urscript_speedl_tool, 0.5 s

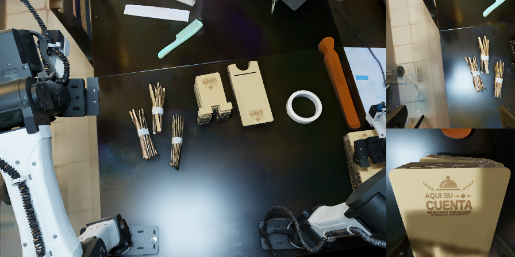R 473 843 218, 3 100 1, 99 -3 12, 94. L -239 599 280, 0 88 47, 100 0 2, 94. Camera 918, 0 94 33, 100 0 0

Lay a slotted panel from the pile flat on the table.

speedl(in_tool([-0.002, 0.001, -0.029, -0.01, -0.02, 0.00]), a=5) # right
rq_move(29) # right
speedl(in_tool([0.000, 0.000, 0.000, 0.00, 0.00, 0.00]), a=5) # left
rq_move(0) # left
